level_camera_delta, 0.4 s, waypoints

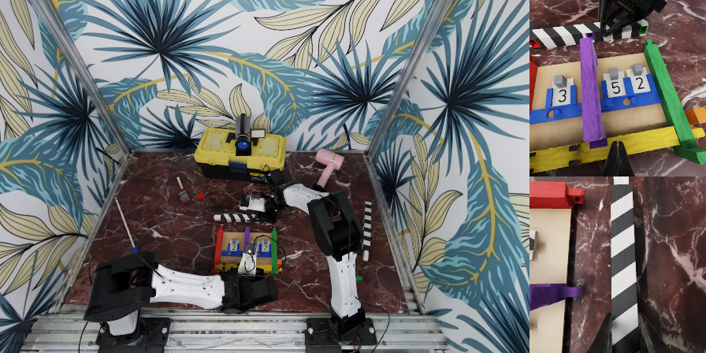R -18 871 488, -56 83 4, 1 -4 100, 22. L -32 841 288, 13 66 74, 98 1 -17, 0. Camera 898, 1 79 62, 100 -2 0

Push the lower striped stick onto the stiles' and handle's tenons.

R497495487496499501488 L500500500
